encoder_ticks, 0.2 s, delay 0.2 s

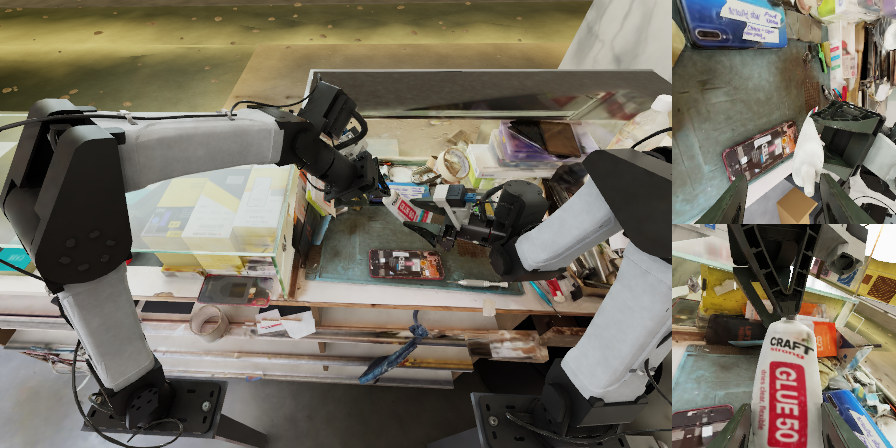R joints 6 109 29 69 -62 -28, 341 -125 118, 37 93 -9, 90 -33 30, 49. L joints -38 109 86 -30 24 -41, 346 -45 158, 18 -66 -73, -15 -75 64, 54. Camera -72 1 573, 64 5 -77, 5 -100 -2
2119,3293,2379,2828,1345,1731,49,1620,3289,3028,1704,2326,1582,54

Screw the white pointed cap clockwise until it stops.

2119,3293,2379,2828,1345,1731,38,1656,3378,3183,1566,2479,1126,54
